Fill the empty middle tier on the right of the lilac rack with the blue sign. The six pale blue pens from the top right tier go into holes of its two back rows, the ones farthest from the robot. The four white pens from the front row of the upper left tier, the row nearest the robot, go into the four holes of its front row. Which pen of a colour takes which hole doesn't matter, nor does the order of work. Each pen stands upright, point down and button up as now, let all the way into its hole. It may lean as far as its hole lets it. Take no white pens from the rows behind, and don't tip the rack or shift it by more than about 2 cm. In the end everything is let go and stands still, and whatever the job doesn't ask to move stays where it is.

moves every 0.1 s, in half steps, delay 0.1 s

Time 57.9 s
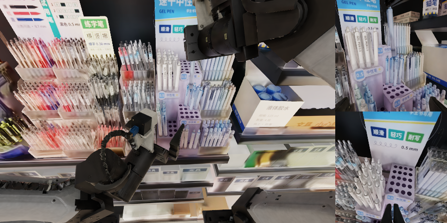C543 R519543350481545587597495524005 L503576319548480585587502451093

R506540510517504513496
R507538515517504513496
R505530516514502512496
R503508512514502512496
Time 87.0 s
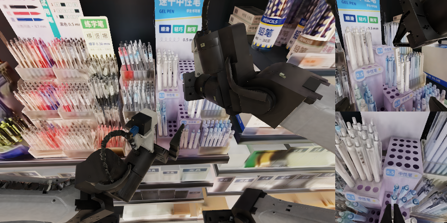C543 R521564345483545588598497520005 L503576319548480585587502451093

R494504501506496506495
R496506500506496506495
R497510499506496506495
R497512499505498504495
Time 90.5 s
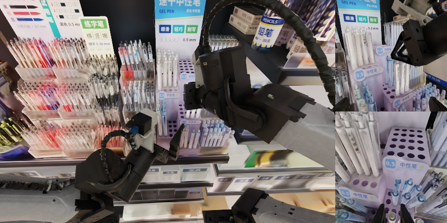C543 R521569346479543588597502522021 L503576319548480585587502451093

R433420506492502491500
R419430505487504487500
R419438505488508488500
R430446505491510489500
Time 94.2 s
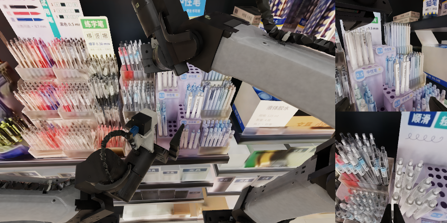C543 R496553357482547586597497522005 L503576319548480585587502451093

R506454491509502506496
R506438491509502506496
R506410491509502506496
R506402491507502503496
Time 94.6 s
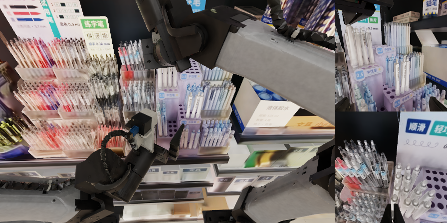C543 R497545356480543588598500522005 L503576319548480585587502451093

R519422481
R533450470496502493496
R555484452494502490496
R568498442495502491496
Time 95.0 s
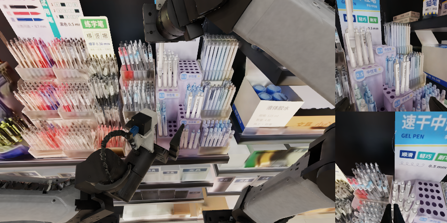C543 R500533354479541589598502522005 L503576319548480585587502451093

R571504440498502492496
R574516441
R568532450502502496496
R550564470
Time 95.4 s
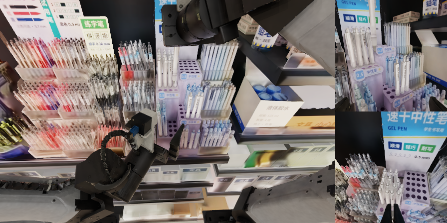C543 R511535345480543588598500522005 L503576319548480585587502451093

R529574490
R512568504507500503496
R503566512506500506496
R499558510508498509496
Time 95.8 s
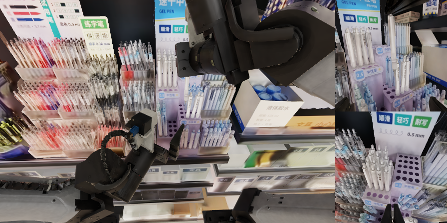C543 R516549343483546587598496521005 L503576319548480585587502451093

R496548509509498511496
R495528508509496511496
R494518506509496511496
R494514506509496511496
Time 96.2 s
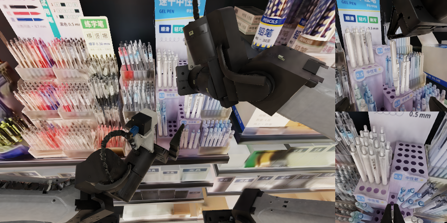C543 R517560344483545588598496521005 L503576319548480585587502451093

R494518501508498509496
R496516500507498508496
R496512500507498508496
R496504500506498506496
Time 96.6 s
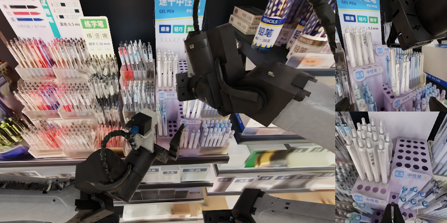C543 R516564345482544588598497521005 L503576319548480585587502451093

R496502500506498506496
R496504500506498506496
R497512499505498504496
R499512498503498505496
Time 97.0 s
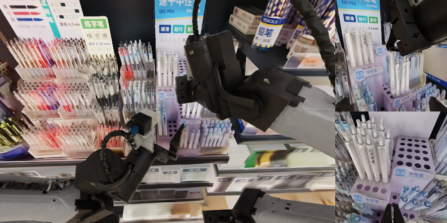C543 R516566345482544588598497521005 L503576319548480585587502451093

R499504498503498505496
R499498498506500506496
R499496498505500504496
R499496498505500504496
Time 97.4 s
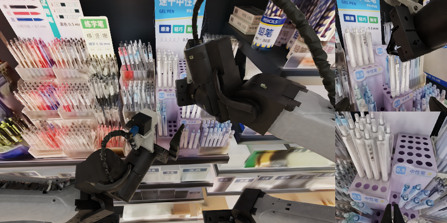C543 R516568345481543588598498522005 L503576319548480585587502451093

R499494498
R499494498
R499496498
hold
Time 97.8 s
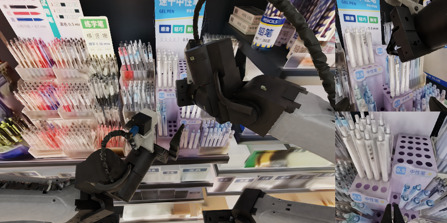C543 R516567345481542589598499522005 L503576319548480585587502451093

hold
hold
hold
hold
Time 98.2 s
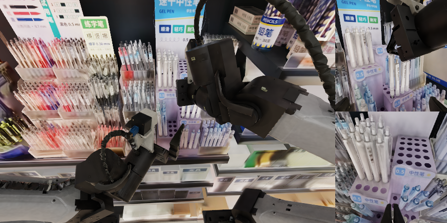C543 R516567345481541589598499521005 L503576319548480585587502451093

R501510497
R502520496499500503496
R503526498
R504526502498500504496
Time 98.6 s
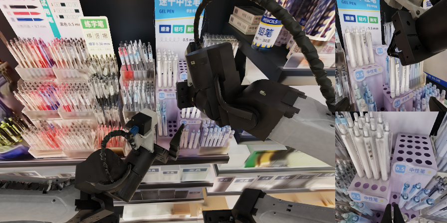C543 R517569344481541589598499521005 L503576319548480585587502451093

R502522503
R500518504
R499510503498498504514
R499506503498498504510
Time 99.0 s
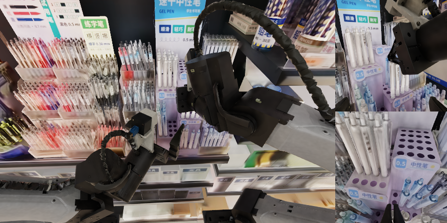C543 R517572344481541589598500521007 L503576319548480585587502451093

R498502501498498504507
hold
hold
hold
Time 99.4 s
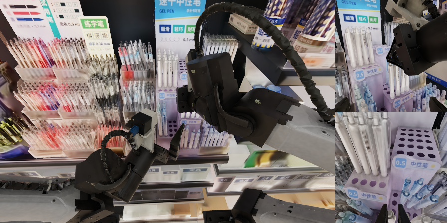C543 R517572345481541589598500521015 L503576319548480585587502451093

hold
R498482501496500500507
R500462500495500499507
R506448487490500495505
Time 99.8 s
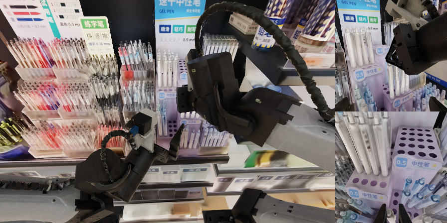C543 R516571345479542588598502522021 L503576319548480585587502451093

R514448473484500493500
R520476460482500490500
R522502456481500488500
R521520457483500487500
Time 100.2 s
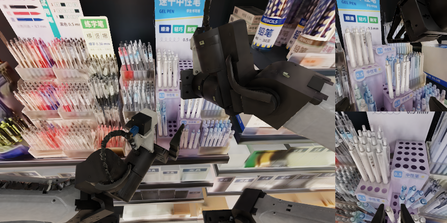C543 R518561342479544587598503522021 L503576319548480585587502451093

R521512461487502489500
R521498469493502492500
R519492477497504495500
R519492481499504494500
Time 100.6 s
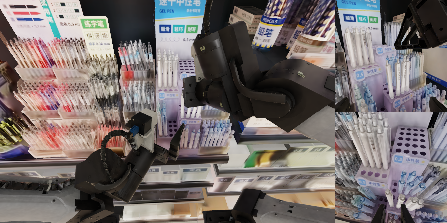C543 R519564337479550584597502523021 L503576319548480585587502451093

R517492482499504494500
R516490481501504495500
R518490480502504496500
R517490485502504496500
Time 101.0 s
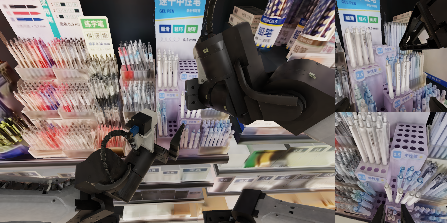C543 R520564334479551584597501524021 L503576319548480585587502451093

R516494492500506496500
R512498497499504494500
R509498499499504494500
R507496500501504495500
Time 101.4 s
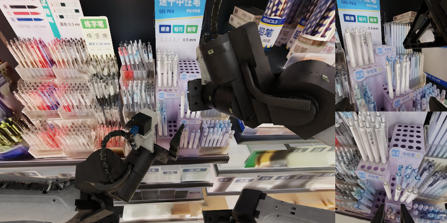C543 R521563333479551584597502523021 L503576319548480585587502451093

R507496500501504495500
R506496499
R504496500
hold
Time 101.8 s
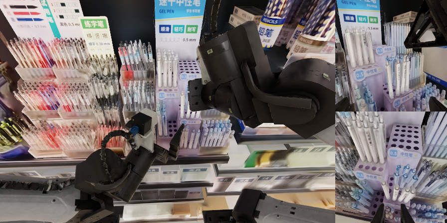C543 R522563333482551584598500521021 L503576319548480585587502451093

hold
hold
hold
hold
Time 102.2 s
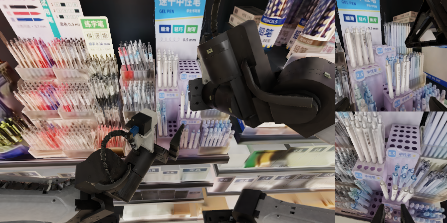C543 R523563333482551584598499521021 L503576319548480585587502451093

hold
hold
hold
hold
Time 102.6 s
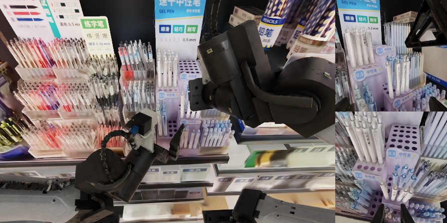C543 R523563333482551584598499521021 L503576319548480585587502451093

hold
hold
hold
hold
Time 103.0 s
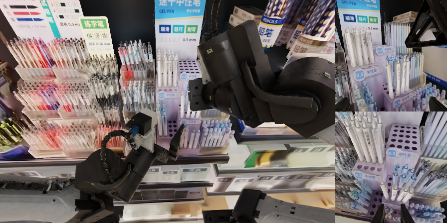C543 R523563333482551584598499521021 L503576319548480585587502451093

hold
hold
hold
hold
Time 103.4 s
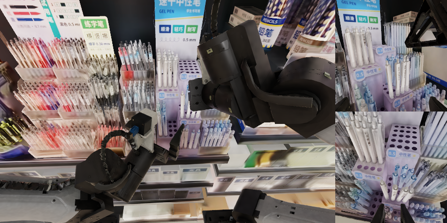C543 R523563333482551584598499521021 L503576319548480585587502451093

done
